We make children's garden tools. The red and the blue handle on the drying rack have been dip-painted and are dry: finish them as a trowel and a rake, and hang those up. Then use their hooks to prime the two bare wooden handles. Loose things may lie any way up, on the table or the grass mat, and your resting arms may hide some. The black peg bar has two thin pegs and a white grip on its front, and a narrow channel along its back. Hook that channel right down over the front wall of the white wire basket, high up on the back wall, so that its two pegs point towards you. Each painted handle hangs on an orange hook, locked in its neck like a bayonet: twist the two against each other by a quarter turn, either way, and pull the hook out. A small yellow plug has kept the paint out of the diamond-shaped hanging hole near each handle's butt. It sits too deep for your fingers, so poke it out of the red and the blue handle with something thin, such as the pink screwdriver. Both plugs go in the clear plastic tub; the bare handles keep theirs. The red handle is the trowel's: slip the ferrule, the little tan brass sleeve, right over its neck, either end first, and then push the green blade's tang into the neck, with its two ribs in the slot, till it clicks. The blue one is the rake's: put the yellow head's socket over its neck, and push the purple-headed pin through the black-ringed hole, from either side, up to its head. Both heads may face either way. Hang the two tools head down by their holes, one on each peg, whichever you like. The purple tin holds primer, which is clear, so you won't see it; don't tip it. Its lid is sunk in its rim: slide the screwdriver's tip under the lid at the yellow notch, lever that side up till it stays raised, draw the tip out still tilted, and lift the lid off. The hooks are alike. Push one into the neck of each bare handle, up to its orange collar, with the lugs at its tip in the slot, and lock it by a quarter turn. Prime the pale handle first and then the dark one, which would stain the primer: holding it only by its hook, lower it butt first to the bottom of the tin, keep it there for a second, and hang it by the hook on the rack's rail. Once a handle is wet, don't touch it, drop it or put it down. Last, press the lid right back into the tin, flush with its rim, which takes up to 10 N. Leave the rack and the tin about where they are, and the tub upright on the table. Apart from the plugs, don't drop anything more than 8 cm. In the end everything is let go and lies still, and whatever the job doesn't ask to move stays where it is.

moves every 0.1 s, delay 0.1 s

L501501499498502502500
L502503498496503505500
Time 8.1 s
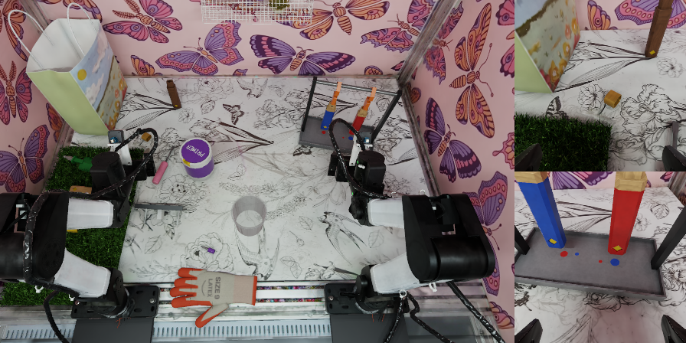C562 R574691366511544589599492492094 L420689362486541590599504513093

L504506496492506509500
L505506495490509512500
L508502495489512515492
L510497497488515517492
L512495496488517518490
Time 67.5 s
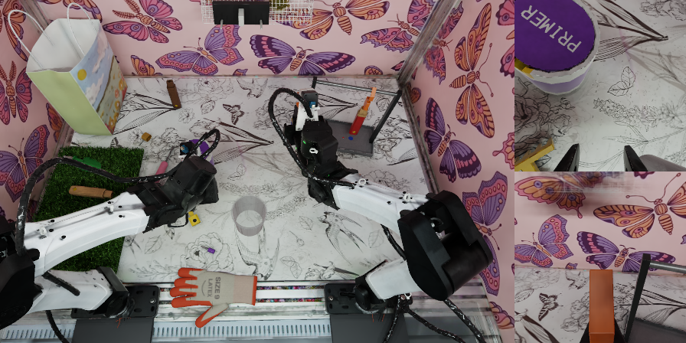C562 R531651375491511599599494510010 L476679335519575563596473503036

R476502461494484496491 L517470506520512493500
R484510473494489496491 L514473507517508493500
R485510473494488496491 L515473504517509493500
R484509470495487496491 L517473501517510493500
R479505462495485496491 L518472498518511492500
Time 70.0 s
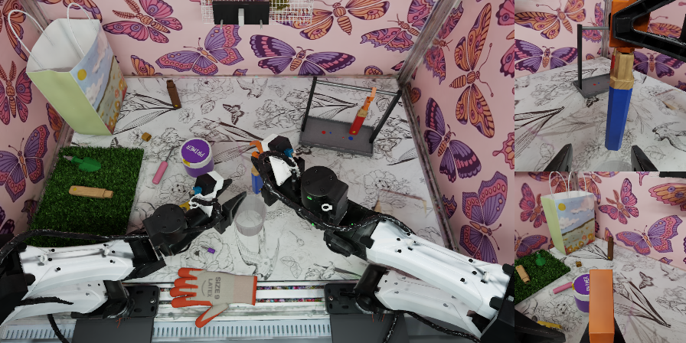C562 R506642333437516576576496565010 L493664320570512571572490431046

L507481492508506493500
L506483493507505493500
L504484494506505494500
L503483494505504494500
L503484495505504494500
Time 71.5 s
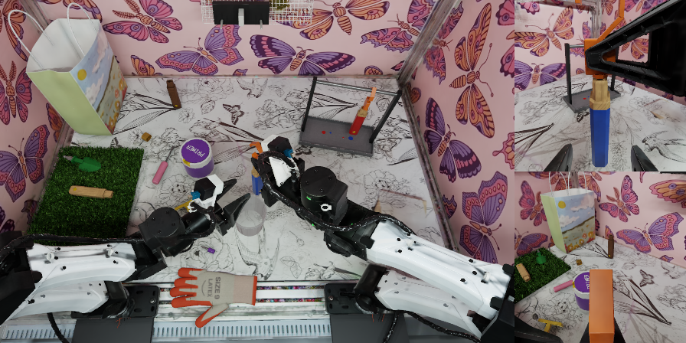C562 R506642333437516576576497565010 L495659318574502567567490426046

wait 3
L503499502500500500500
L505497503501501499500
L511497508
L517496514502502498500
L519495518
L517491519502501497500
L514489515503501497500
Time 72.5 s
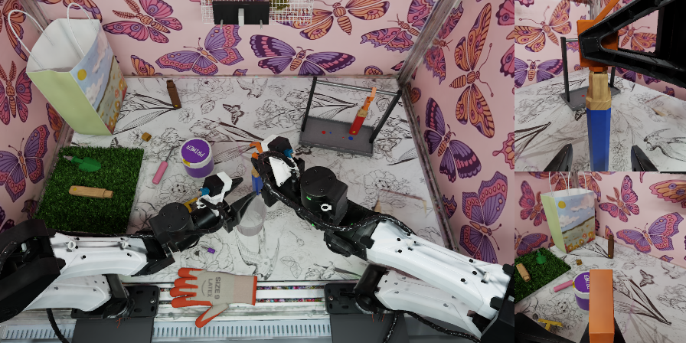C562 R506642333437516576576497565010 L499662321575504566566491425046

L512488513502500497500
L511490511502500497500
L511492511
L510493511
L510493511
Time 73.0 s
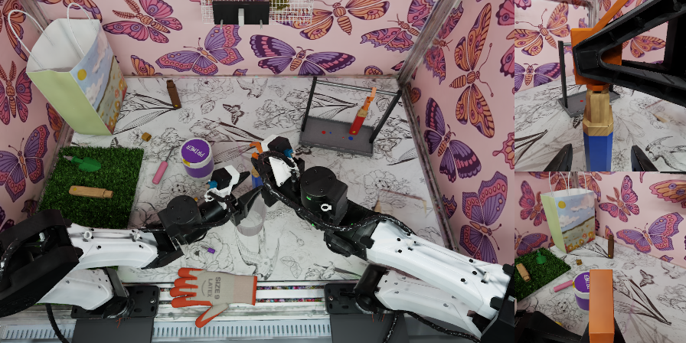C562 R506642333437516576576497565010 L503662324575503566565491425046

L510492511
L508493509
L505493507
L503494506
L503494505
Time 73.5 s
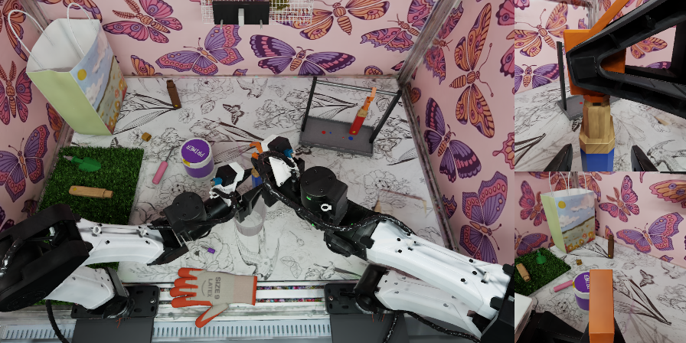C562 R506642333437516576576497565010 L504661326576502565565490425046

L503494505
L503494505
L503495504
L502496503
L501498501
hold
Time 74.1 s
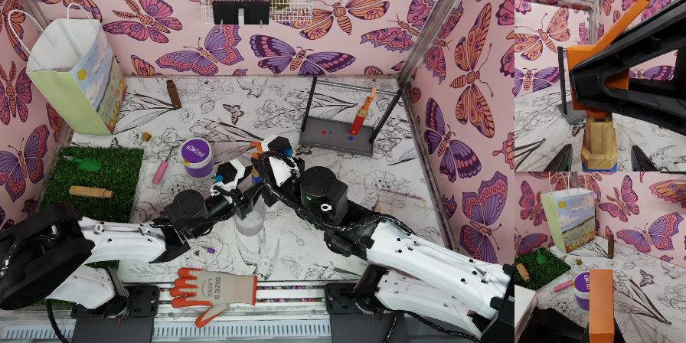C562 R506642333437516576576497565010 L505660327575500566565490425046

hold
L500501500500500501460
L500501500500500501460
L500500500500500501475
L501500499500500500481
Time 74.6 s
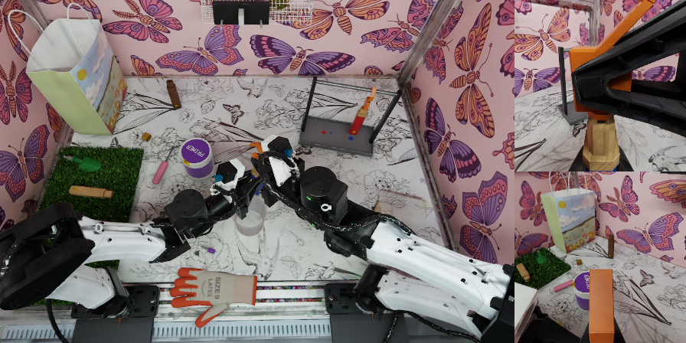C562 R506642333436516576576497565010 L505660327575500566566490425020

L501501499500500501481
L500501500500500501481
R501500501500497500491 L500501499500502501490
R501500502500495500491 L500502499500505501490
R500500501500489500491 L501502498500511500490
R499500498500483500491 L501502497500517500490
R498501497500479500491 L502501496501521500490
R498502495500477500491 L503501495501523499490
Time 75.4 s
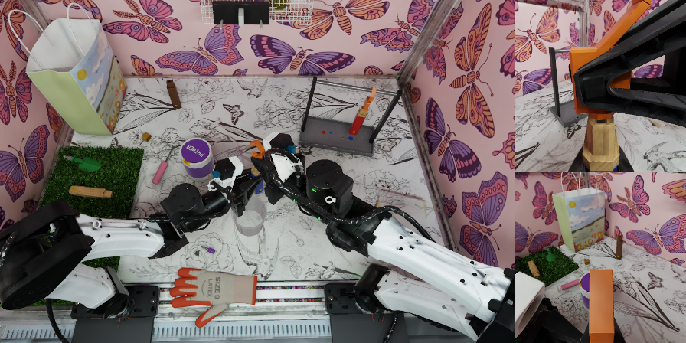C562 R506642334427516566567499574010 L504659328583500555555490417020

R498502495500477500491 L503502494501523499490
R497503494500476500491 L502502493501523499490
R496502494500475500491 L501502493501524499490
R496502493501475500491 L501502492501524499490
R496503492500474500491 L501503491501525499490
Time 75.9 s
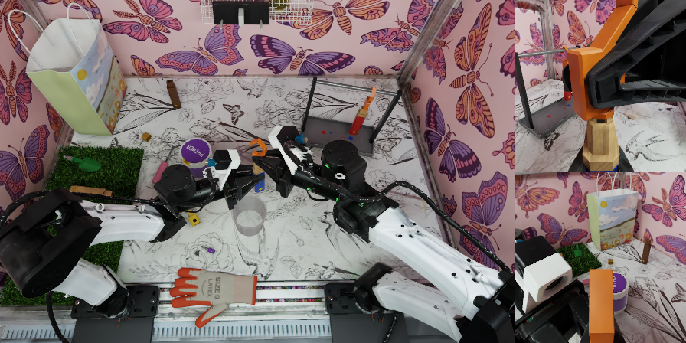C562 R506641335412515545546500589010 L504659329595498531531491405020

R496503491500474500491 L500503489500525499490
R497503490500473500491 L500503489500525499490
R498503489499473500491 L501503487500526500490
R498504488499477500491 L501504486499522500490
R499505488498481500491 L501505485498519501490
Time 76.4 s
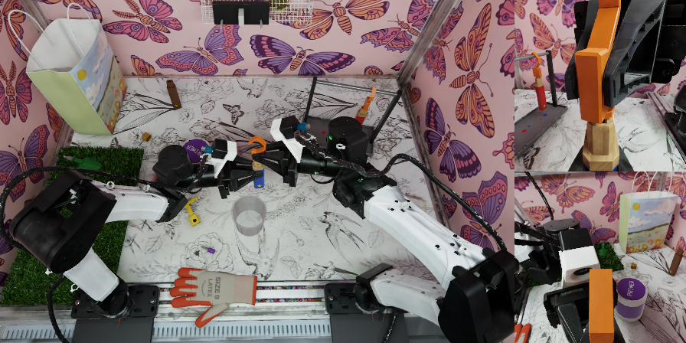C562 R505640336403513521521499598010 L503658332600495506506494400020

R500507488498487500491 L500506486498513501490
R500507491497491499491 L501506489498509501490
R500507494497494499491 L501507492497506501490
R501507497497496499491 L501507494497504501490
R501507498497498499491 L501507495497503501490
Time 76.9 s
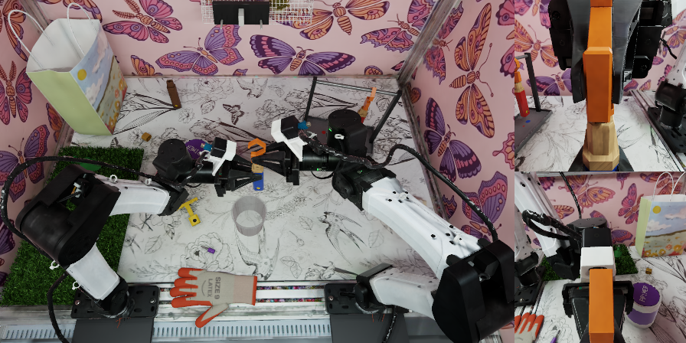C562 R505640334401513511511499599010 L502658330600495497496494400020

R501507498497498499491 L501506496497502501490
R500507499497498499491 L501506497497502501490
R500506499 L501505497
R500504499 L501503498
L500501498
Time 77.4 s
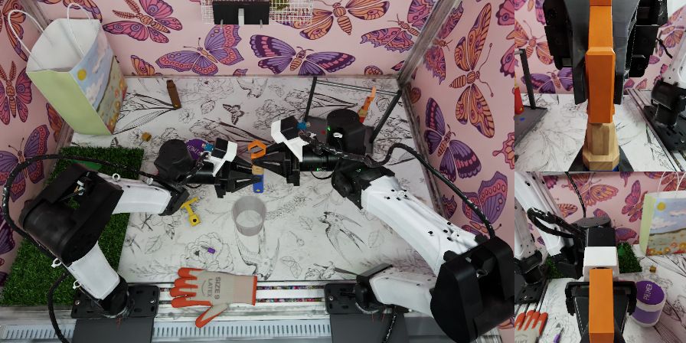C562 R505642334401513509509501600010 L502660329600496495494492401020

hold
hold
R500500500500501500508 L500504499499499501508
R500499500 L500507498498500502500
L500507498498500502500
R500498501501501500500 L500510498496500502500
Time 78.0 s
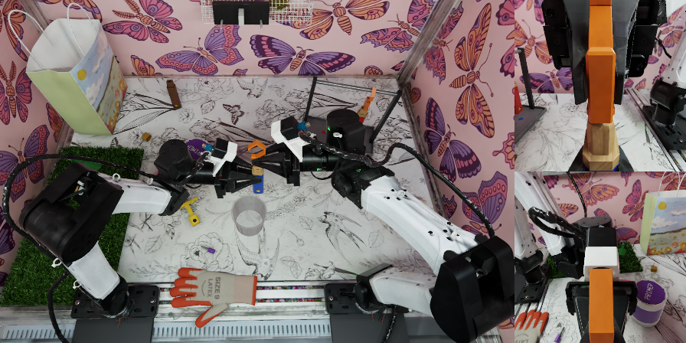C562 R505642334401513509509501600010 L502660329600496494494491401020

R500496500502500500500 L500512497495500503500
R500495500503500500500 L499512498496500503500
R499494500505500501500 L499511498496500503500
R500492501504501502500 L499510499497500503500
R500491502502501502500 L499509499497499502500
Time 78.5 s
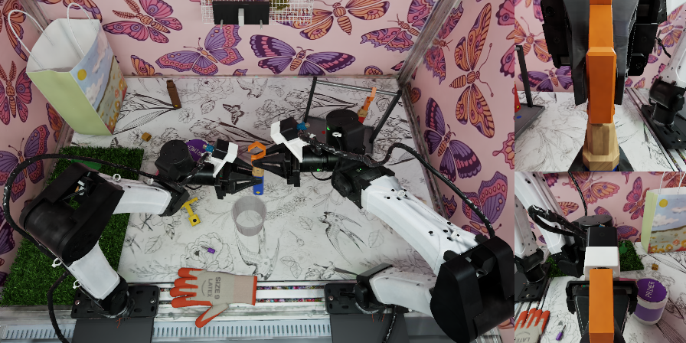C562 R505642334401514508509502600010 L502660329600497494494490401020

R500491502502501502500 L499509499497499502500
R500491502503501502500 L499509499497499502500
R500491502503501502500 L500507500497500502500
R500492502503501502500 L500506500498500502500
R500492502503501502500 L500506500
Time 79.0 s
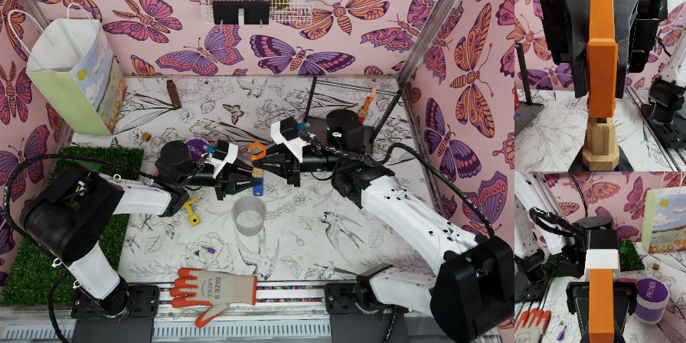C562 R505642333401514508508502600010 L502661328600497494494489401020

R500492502503501502500 L500506500
R500492502504501502500 L499505500
R500493502504501501500 L499504500
R500493501504500501500 L500503500
R500493501504500501500 L500503500
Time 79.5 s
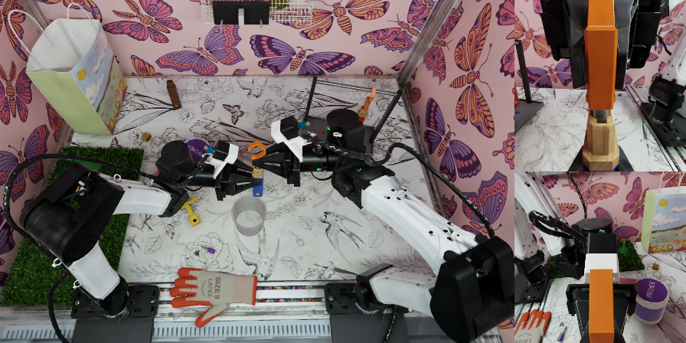C562 R505642334401514508509503600010 L502662328600498494494489401020

R500493501504500501500 L500502500
R499494501504500501500
R500494501503500501500
R500495501503500501500
R500496501
R499496501
R499497501
R500497501
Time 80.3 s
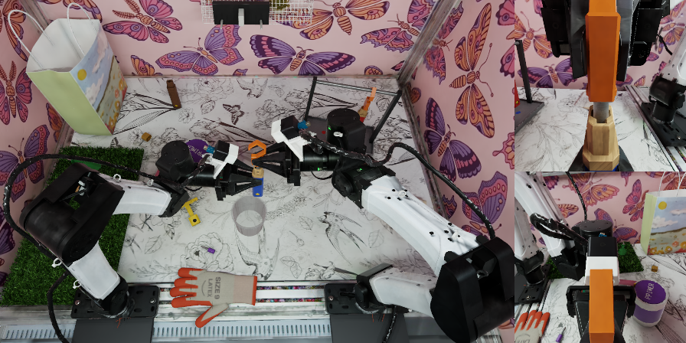C562 R505641334401513509509502600010 L502662329600498495495489401020

R500498501
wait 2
R500494501 L500500499
R500490501499500500500
R499488500 L500499499
R498491498499500499500 L500498499500500499500
R499501497496500497500 L501494498502501498500
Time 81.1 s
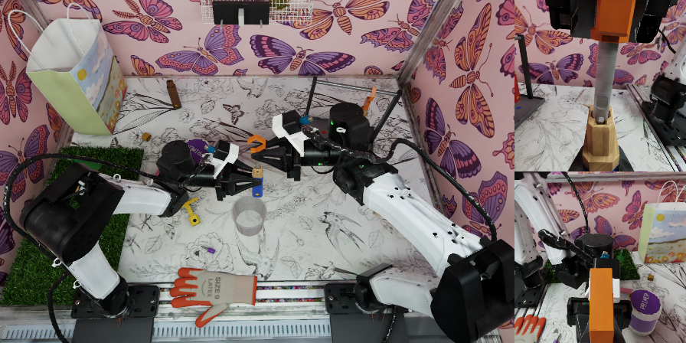C562 R505633335401509509509493599010 L502664328600501495495484401020

R500521496489500494500 L500483503507499495500
R501532498482500492500 L500476507510498494500
R502534499479501492500 L500474507511498493500
R501532499479500492500 L500474507511498493500
R500532498478500491500 L500474507511498493500
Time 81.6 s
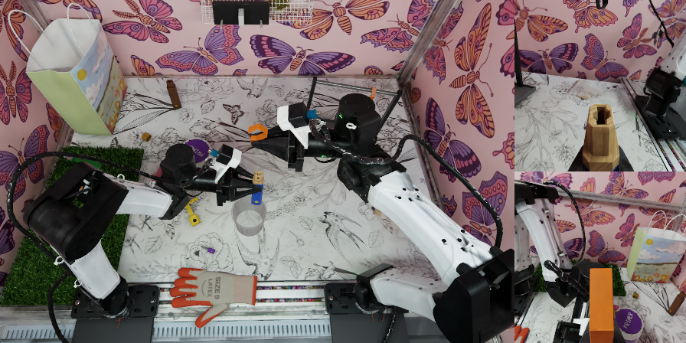C562 R505625335401504510509481598010 L502667327600503493494480402020

R500532497478500491500 L500472508511497493500
R500534497477500490500 L500470508512497492500
R500535497476500490500 L500469508513497492500
R500534497476500490500 L500468509513497492500
R500534497477500490500 L500469508513497492500
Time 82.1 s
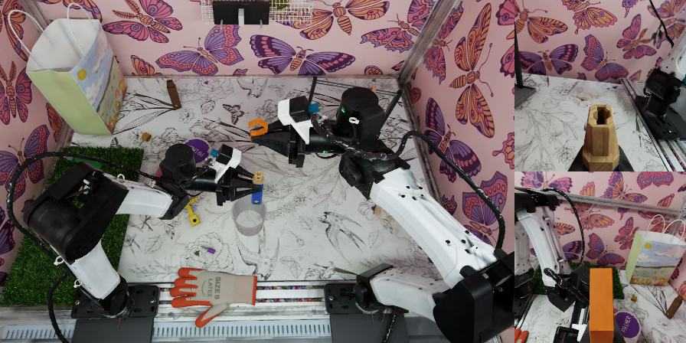C562 R505621335401504510509481598010 L502667327600502493494481402020

R500534497477500490500 L500469509512497492500
R500536497477500490500 L500469509512497492500
R499539497477500490500 L500470508512497493500
R499542498477500490500 L500471508512497493500
R499543498477500491500 L500471508512497493500
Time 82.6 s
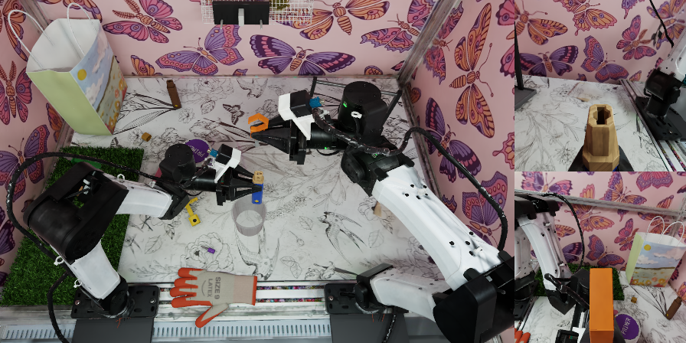C562 R505618335401504510509482598010 L502666327600502493493481402020

R499542498478500491500 L500472507511497493500
R499542498478500491500 L499477505509498494500
R499541498479500491500 L499485503506498496500
R500539498480500492500 L499494502502499499500
R501531498484500493500 L499499502
